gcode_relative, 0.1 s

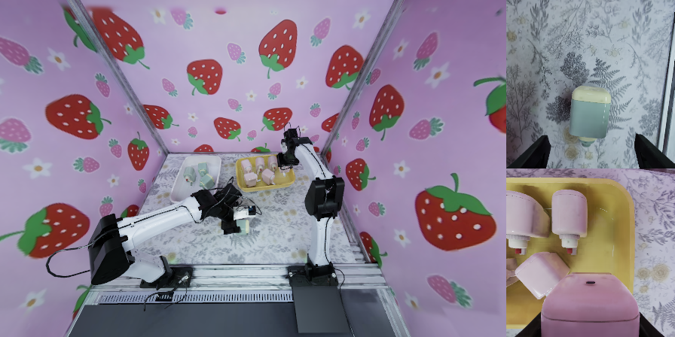R 507 -239 163, 38 5 -92, 10 -99 -1, 56. L 193 9 130, 3 -38 -93, -100 -8 0, 79. Camera -53 -57 801, 64 0 -77, -1 -100 0

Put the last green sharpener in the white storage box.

T1 G91 G1 X1.2 Y1.2 Z-0.4 A0.0 B-0.1 C0.1 S14.8
T2 G91 G1 X0.8 Y0.6 Z-0.2 A0.1 B0.2 C0.1 S79.7
